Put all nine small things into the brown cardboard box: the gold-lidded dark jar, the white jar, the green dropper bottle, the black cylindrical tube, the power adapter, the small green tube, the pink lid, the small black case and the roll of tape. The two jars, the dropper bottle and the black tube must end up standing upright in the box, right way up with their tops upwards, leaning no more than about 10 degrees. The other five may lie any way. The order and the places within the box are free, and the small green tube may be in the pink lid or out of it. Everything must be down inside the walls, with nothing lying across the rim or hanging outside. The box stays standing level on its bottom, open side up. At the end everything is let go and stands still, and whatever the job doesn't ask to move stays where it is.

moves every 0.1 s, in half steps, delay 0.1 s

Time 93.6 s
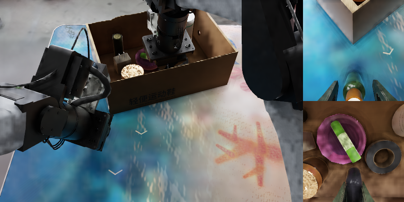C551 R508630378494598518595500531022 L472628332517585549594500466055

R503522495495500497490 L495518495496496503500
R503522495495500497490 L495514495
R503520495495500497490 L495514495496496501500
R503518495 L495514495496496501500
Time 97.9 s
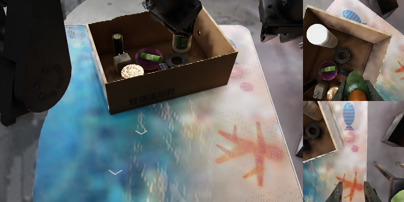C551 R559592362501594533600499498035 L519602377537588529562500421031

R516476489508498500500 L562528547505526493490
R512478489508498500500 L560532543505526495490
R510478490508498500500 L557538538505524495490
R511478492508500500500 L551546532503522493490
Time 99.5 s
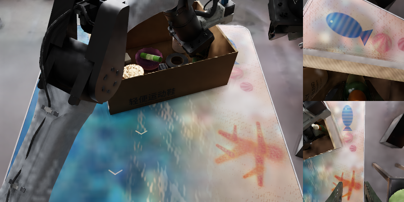C551 R561590360501593536600500499035 L532629389542588523548500412031

L509498492499506496490
L509496496501506496490
L509496496501506496490
L509494494501506496490
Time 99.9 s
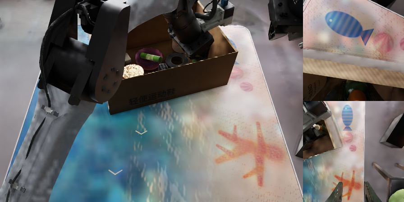C551 R561590360501593536600500499035 L532630389542588523547500412031

L509494494499506496490
L509494492499506496490
L509494492499506496490
L509494492499506496490
L507494493499506496490
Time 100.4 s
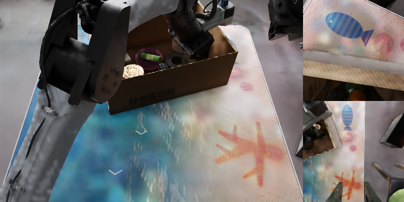C551 R561590360501593536600500499035 L532630389543587523547500412031

L507494493
L505494495
L503494495
L502494498
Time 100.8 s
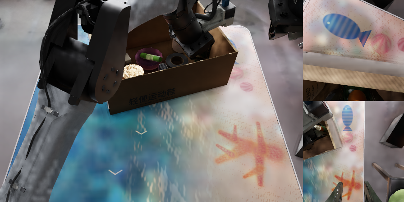C551 R561589360501593536600500499035 L533630388545587522545499411031

L502494498
L502494500
L500496500
L500494500
L500496500
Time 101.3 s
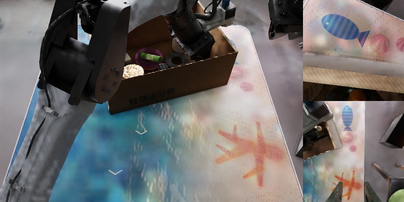C551 R561589360501593536600500499035 L533630388545587521545499411031

L500496500
L500496500
L500496500
L500496500
L500496500
L500496500
L498496502
L498496502
L498496502
L498496502502498500519
L498496502502498500519
L499496504502498500514
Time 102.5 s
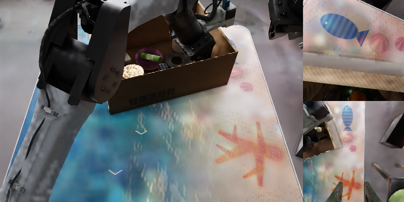C551 R561589360501593536600500499035 L533630387545587520544498410048

L500494508
L500494508
L500494508
L503454516509498496500
L509414525516498491500
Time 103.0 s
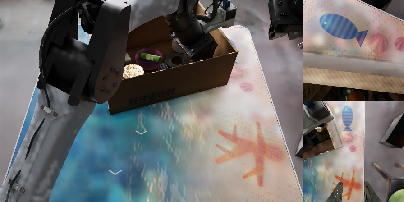C551 R561589360501593536600500499035 L533630387545587521545498410049

L509396523516500491500
L505392515515500493500
L495398507509496496500
L488408500506492499500
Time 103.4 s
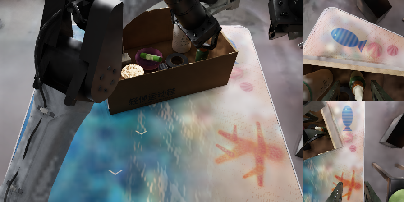C551 R561589360501593536600500499035 L534615389548584526545502411049

L467418490500482500500
L449424480498472502500
L433438471496466503500
L422460465493462505500
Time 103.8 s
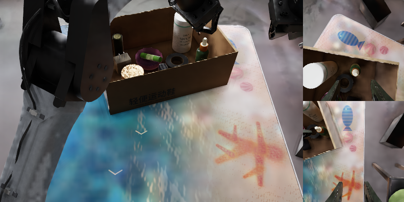C551 R561589360501593536600500499035 L529601385545584530553502415049

L428488476491466508500
L421506483489464508500
L417518484487464509500
L419516484489466508500
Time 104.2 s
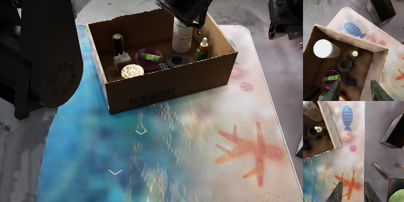C551 R561589360501593536600500499035 L519597378538586533565501424049

L437508492493474505500
L448506496495480505500
L453512497495484505500
L454518495493486505500
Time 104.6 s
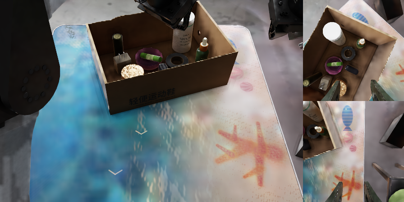C551 R561589360501593536600500499035 L511596376534587536573500431049

L456516497495486505500
L463514497495488505500
L469514500497490505500
L469514500497492505500
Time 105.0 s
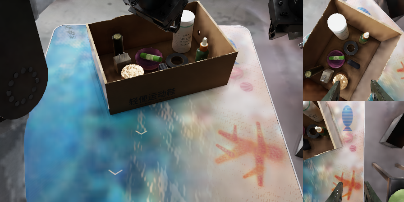C551 R561589360501593536600500499035 L508596374531588536576500434049

L467516500495492505500
L465514501495492505500
L472514502497492505500
L478516500497494505500
